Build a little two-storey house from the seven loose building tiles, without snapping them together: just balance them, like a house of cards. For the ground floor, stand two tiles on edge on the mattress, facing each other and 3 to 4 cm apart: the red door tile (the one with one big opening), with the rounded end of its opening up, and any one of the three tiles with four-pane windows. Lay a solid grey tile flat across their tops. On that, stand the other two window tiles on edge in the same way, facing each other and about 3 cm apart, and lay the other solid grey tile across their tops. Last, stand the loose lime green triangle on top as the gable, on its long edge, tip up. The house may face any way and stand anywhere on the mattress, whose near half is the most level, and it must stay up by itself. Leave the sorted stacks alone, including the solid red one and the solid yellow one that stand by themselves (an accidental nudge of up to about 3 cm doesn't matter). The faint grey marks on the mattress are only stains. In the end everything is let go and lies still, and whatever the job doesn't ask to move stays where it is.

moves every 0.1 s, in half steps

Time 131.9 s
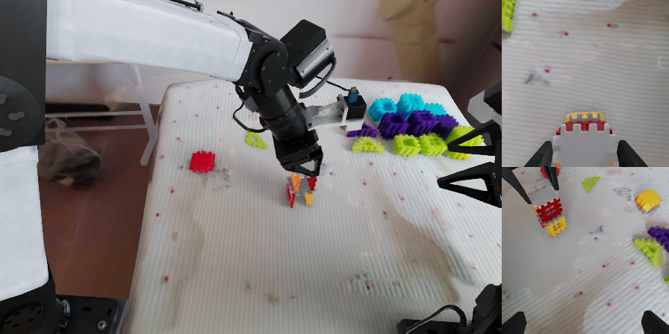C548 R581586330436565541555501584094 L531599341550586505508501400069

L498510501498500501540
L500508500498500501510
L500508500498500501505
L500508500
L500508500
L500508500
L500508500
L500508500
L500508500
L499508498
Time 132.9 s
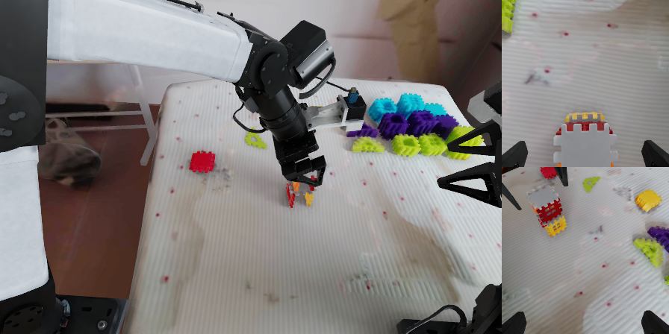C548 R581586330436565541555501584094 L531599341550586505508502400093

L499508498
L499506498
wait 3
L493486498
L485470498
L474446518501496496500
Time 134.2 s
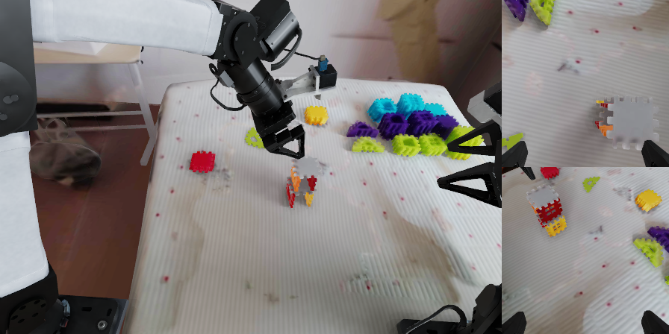C548 R581586330436565541555501584094 L522594354555583508517498402093

L486436556509492479500
L485446566511492478500
L478450585512488476500
L485454573511490480500
L490474567511490480500
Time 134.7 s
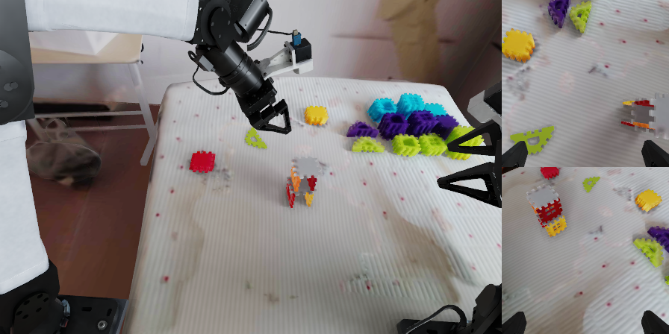C548 R581586330436565541555501584094 L517590366561578514525498403093

L494496568510492483500
L488516578509488481500
L486520562506490486500
L483530559505488488500
L489530557506488486500
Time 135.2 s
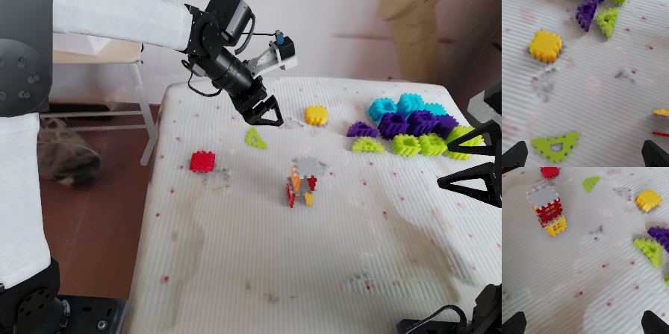C548 R581586330436565541555501584094 L514596377565573520531499405093

L487540566506486486500
L488532553505488488500
L491540544505486488500
L497542534507486488500
L500544531507486488500
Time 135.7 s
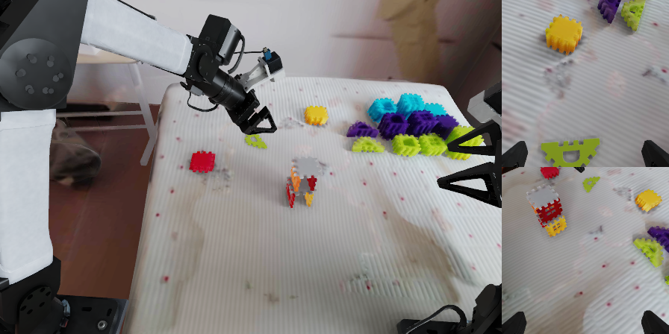C548 R581586330436565541555501584094 L512607383567570525537498407093

L500546529508488490500
L499534527508488492500
L499522525508490492500
L501514525509490493500
L498506523507492496500
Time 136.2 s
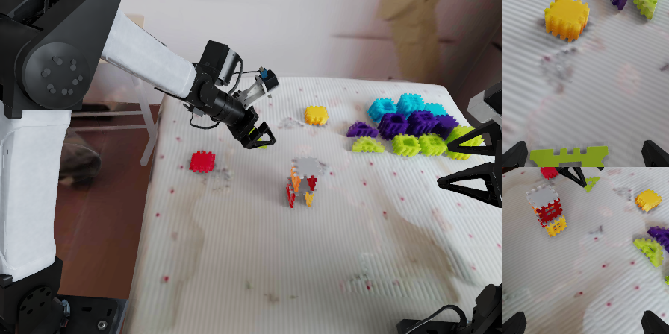C548 R581586330436565541555501584094 L512616384568567528540497408093

L497506519505492496500
L497508518506492498500
L494512516504494499500
L494516514502494499500
L494516514502494499500
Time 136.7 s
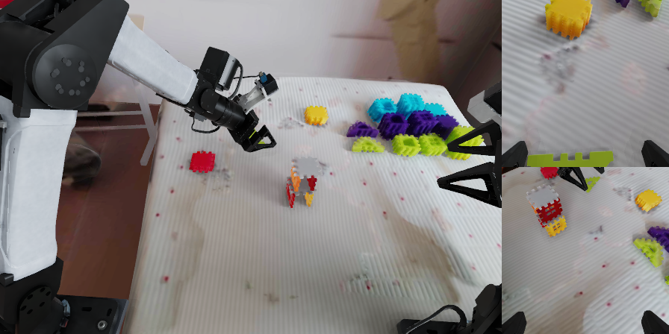C548 R581586330436565541555501584094 L512619385569566529541498409093

L493512512502494499500
L494506514504494499500
L494500514504494499500
L494496514502494499500
L494496514502494499500
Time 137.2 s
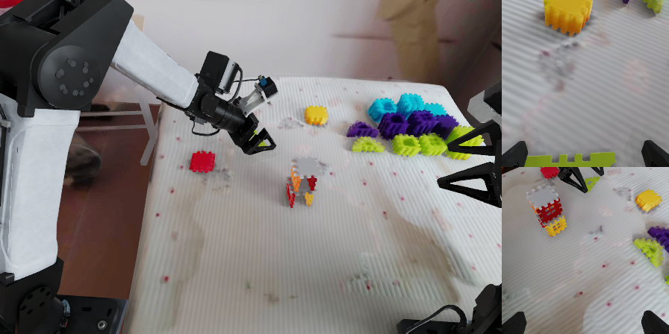C548 R581586330436565541555501584094 L512620385569566530541498409093

L494498514502494499500
L493498512502494501500
L493498512502494501500
L493498512502494501500
L493498512502494499500
L493498512502494501500
L493498512502494501500
L492498510
L492498510
L494498510
L494498510
L494498510
L494498510
L494498510
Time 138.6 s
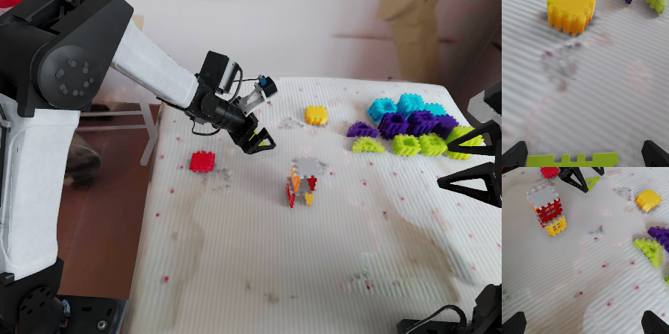C548 R581586330436565541555501584094 L512620385569566531542499409093

L494498508
L496498507
L497498505
L499498504
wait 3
L497502505
L495506505
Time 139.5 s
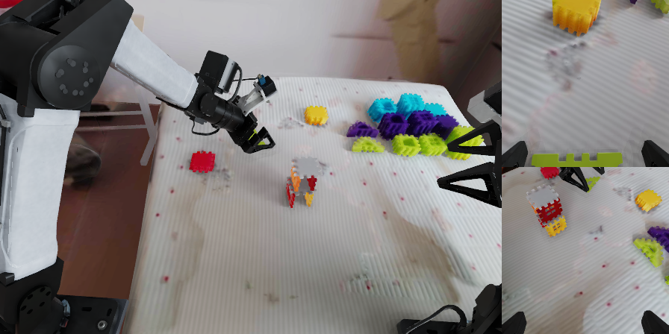C548 R581586330436565541555501584094 L511621386568566532543499410093

L496510507504500499500
L495512505
L497516503
L499518502
L498516501504500501500
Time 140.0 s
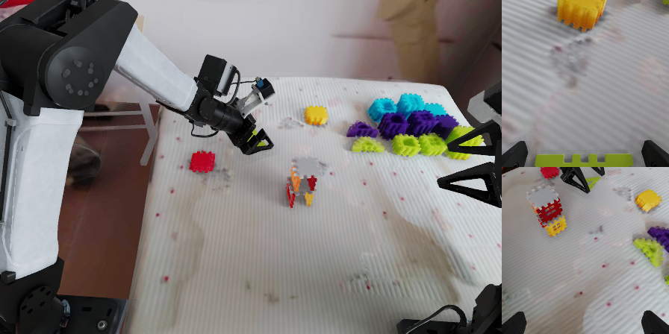C548 R581586330436565541555501584094 L511623387568565533544500410093

L498514501
L498510499
L499512498
L499512496
L499512496
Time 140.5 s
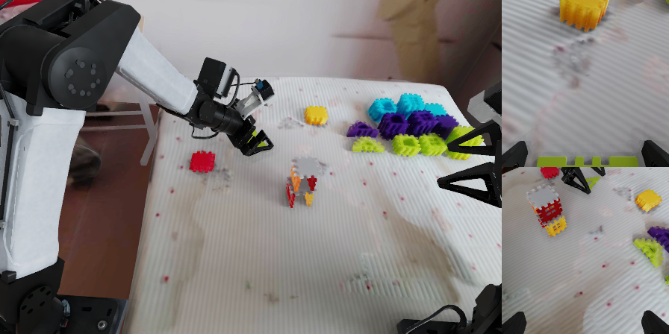C548 R581586330436565541555501584094 L511623388568564535544502410093

L498512494
L498512494
L498512494
L498512494
L498512494
L498512494
L498512492
L498512492
L498512492
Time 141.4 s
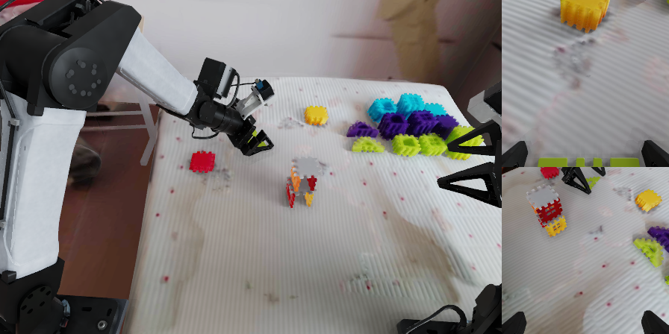C548 R581586330436565541555501584094 L511623388568564536544503410093

L498512492
L498512492
L498512492
L498512492
L498510494
L498510492
L498510492
L498510492
L498510494
L498510492
L498510492
L498510494
L498510494
L498510494
L498510494
L498510494
L498510494494500502494
L498512494494500502494
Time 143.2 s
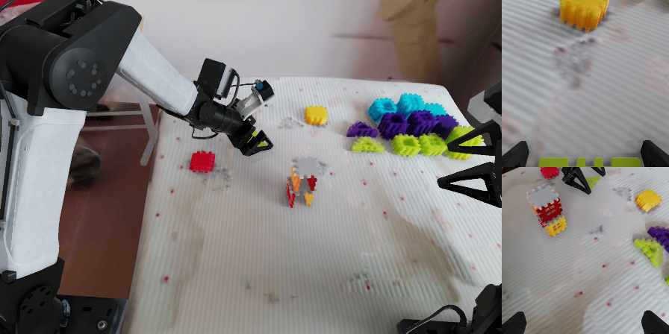C548 R581586330436565541555501584094 L511623388568563536544504410092

L498510492494500502460
L498510492494502502460
L497510490494502500460
L499510490494502500460
L499510490492502500460
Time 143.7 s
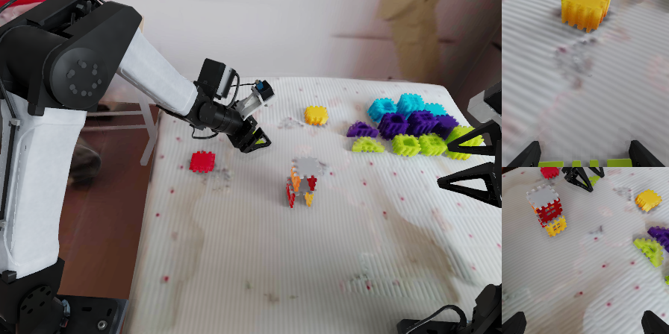C548 R581586330436565541555501584094 L511623389568563537544504410073

L499510490492502500490
L499512490494502500490
L499510490494502500490
L499510490494502500490
L499510490494502500490
L499510490494502500490
L499510490492502500490
L499510490494502500490
L499510490494502500490
L499510490494502502490
L499510490494502502490
L499510490494502502490
L499486490491506505490
L499458490490510507490
L495442483488520516490
L492426477487532522490
L485416467489540526490
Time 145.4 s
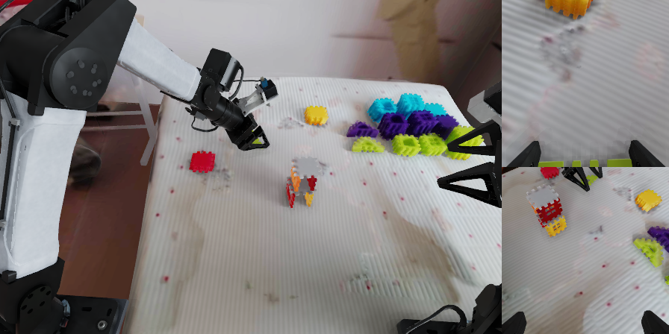C548 R581586330436565541555501584094 L510623387564572527538500408073

L482404464494544524490
L478406456497546526490
L475410449499548527490
L475408449503548526490
L473412447506548528490
